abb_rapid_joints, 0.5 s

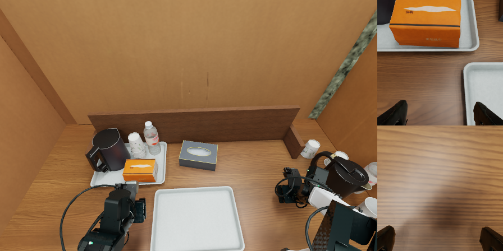R joints -31 86 37 -16 -13 -32, 281 -381 47, 47 -3 -88, 4 -100 6, 69. L joints -10 33 28 -40 -8 -7, 216 233 153, 71 1 -70, 1 -100 0, 54. Camera -43 31 820, 69 0 -73, -2 -100 -2
T_ROB_R: MoveAbsJ [-31.3,85.7,37.1,-16.5,-12.9,-32.2], vmax, fine, tool0;
T_ROB_R: g_MoveTo 69.5;
T_ROB_L: MoveAbsJ [-10.2,33.0,28.0,-40.5,-7.8,-7.4], vmax, fine, tool0;
T_ROB_L: g_MoveTo 53.8;

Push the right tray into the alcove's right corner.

T_ROB_R: MoveAbsJ [-20.9,83.2,31.1,-9.6,-10.5,-19.6], vmax, fine, tool0;
T_ROB_R: g_MoveTo 69.9;
T_ROB_L: g_MoveTo 54.4;
